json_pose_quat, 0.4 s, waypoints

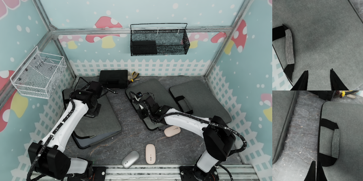R 335 9 128, 58 38 -72, 55 -84 0, 0. L 281 300 200, 31 34 -89, -9 -92 -38, 38. Camera -124 36 886, 63 0 -78, 0 -100 0
{"right": {"position": [0.335, 0.009, 0.128], "rotation": [0.108, -0.889, -0.264, -0.359], "gripper": 0.000}, "left": {"position": [0.281, 0.300, 0.200], "rotation": [0.186, -0.969, 0.075, -0.146], "gripper": 0.038}}

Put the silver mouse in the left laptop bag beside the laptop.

{"left": {"position": [0.231, 0.223, 0.179], "rotation": [0.104, -0.974, 0.145, -0.136], "gripper": 0.039}}
